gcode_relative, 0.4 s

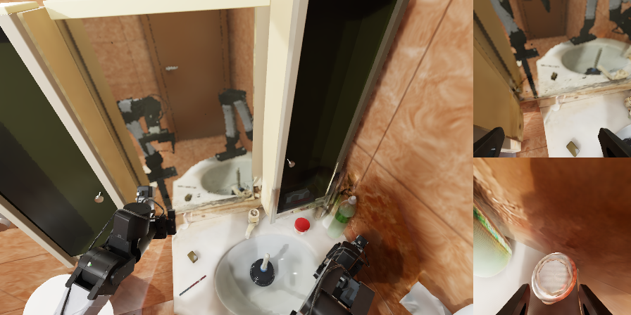R 238 -491 54, 49 -68 -54, -80 -60 2, 48. L 280 176 316, 84 1 -54, 0 -100 -1, 92. Camera -69 -60 895, 71 -1 -71, -3 -100 -1

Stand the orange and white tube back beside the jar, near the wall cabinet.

T1 G91 G1 X-0.6 Y0.6 Z-0.4 A0.0 B-0.1 C-0.2 S25.3
